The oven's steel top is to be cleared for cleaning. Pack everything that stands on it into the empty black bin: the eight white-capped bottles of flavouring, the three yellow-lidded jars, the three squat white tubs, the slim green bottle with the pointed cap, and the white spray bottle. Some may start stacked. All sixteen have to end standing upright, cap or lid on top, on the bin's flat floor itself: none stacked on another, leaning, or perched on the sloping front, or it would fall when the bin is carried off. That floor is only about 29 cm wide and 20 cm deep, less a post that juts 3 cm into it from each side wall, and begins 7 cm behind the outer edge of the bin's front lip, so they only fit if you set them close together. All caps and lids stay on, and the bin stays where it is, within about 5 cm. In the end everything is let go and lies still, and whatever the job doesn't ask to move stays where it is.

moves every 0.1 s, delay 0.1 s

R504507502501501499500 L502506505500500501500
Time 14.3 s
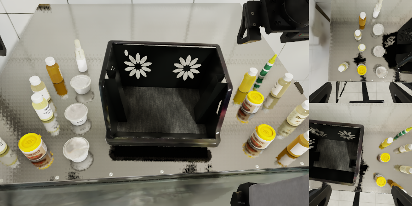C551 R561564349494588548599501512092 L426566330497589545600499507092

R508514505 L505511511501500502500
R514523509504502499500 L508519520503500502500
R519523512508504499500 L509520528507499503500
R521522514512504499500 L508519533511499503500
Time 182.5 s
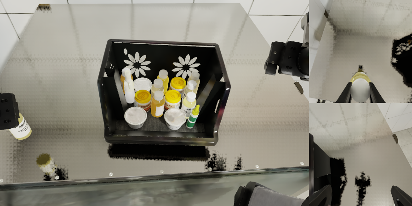C551 R587585352514576563597501477091 L429603325488578561598501518027

L539474495500511500490
L539476495501510500490
L538477495501510500490
L537477495501510500490
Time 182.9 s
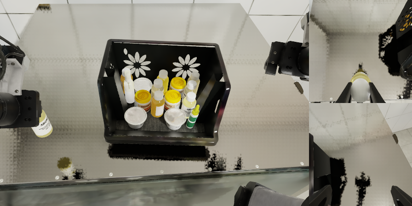C551 R587585352514576563597501477091 L443599324498579561600501501027

L536477497502510500490
L537479499501510500490
L538482500501510500490
L537482502501509500490
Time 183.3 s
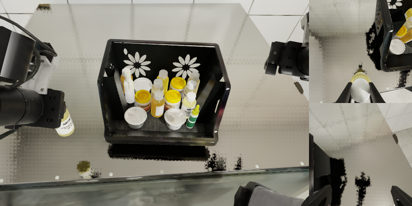C551 R587585352514576563597501477091 L457596324508579560599501485027

L537483503502509500490
L537482505502510500490
L539482507503510499490
L540482511504510498490
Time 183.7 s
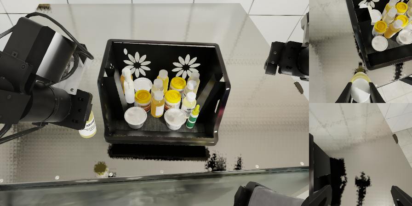C551 R587585352514576563597501477091 L470595323516581556596501471027

L542483513505511498490
L544483517507511497490
L546483519507512496490
L546486521508512495490
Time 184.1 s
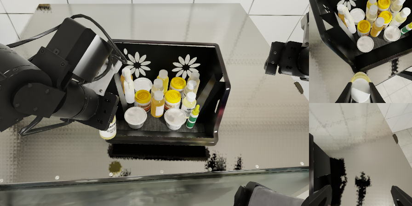C551 R587585352514576563597501477091 L483597324521583551591502459027

L547488522508513495490
L548492523508514495490
L548494523508515494490
L538489519507512493490
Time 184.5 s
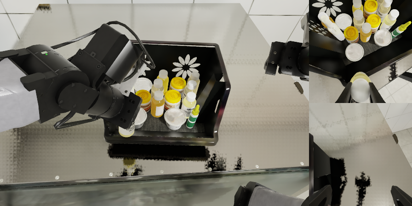C551 R587585352514576563597501477091 L493602329525583550587503451027

L534488517507511493490
L531489516507511493490
L531492516506511494490
L527492513506510495490
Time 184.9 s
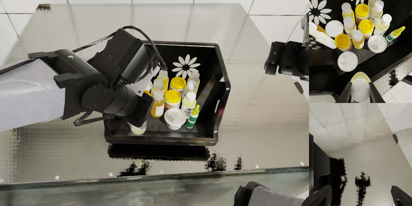C551 R587585352514576563597501477091 L500605333530582550584502445027

L524492511505508495490
L522491510505508495490
L520492509505507495490
L518493508504507496490
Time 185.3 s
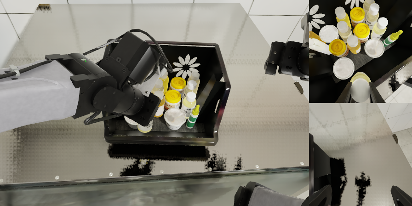C551 R587585352514576563597501477091 L503607335533580550582502443027

L517494507504507496490
L516497506503507497490
L514498506503506497490
L513497504503506497490
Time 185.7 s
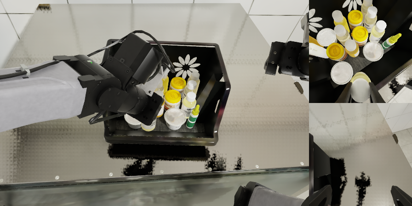C551 R587585352514576563597501477091 L505608337534579550581502441027

L511496503503506497490
L510495502502506498490
L509496501502505498490
L509495501501505498490
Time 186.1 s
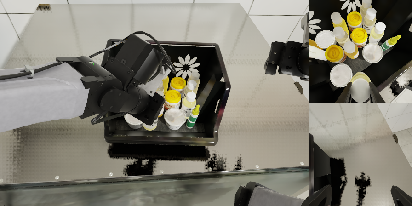C551 R587585352514576563597501477091 L506609338535579551581502441027

L509495501502505498490
L508495501501504498490
L506495501501503498490
L504496501
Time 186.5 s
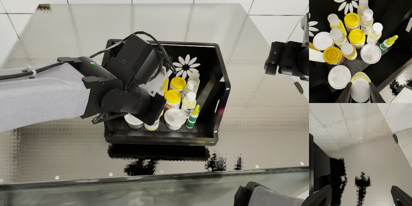C551 R587585352514576563597501477091 L507609338537578550579502438027

L503496502
L502496502
L501496502
L500496502
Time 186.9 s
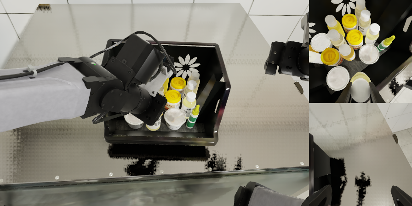C551 R587585352514576563597501477091 L508608337539578549578501437027

L500496502
L501496502
L501496501
L500498501
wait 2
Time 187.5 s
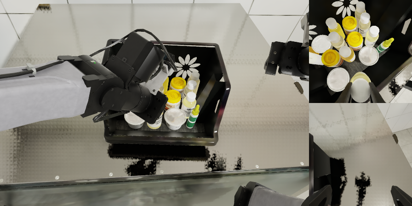C551 R587585352514576563597501477091 L509607338539577550578501437027

hold
L500505502
L501510506
L502514509
L501516511
L500516512
L499516512
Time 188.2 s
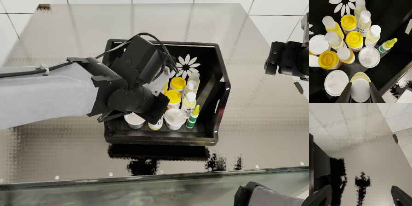C551 R587585352514576563597501477091 L510611340539578549577501437027

L499518511
L499519510
L498517507
L497516505
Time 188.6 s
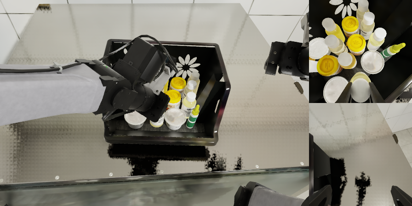C551 R587585352514576563597501477091 L511614344540577550578501437027

L496516504
L495517503
L495517502
L495518501
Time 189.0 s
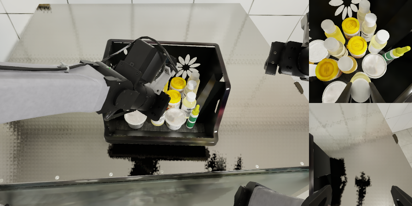C551 R587585352514576563597501477091 L512615346540576551578501437027

L495519500
L494519500
L494517499
L494515498
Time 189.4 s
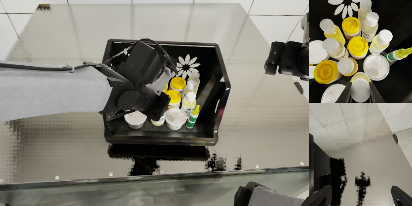C551 R587585352514576563597501477091 L512617347540576551578501437027

L494514497
L494513496
L494513496
L494512496
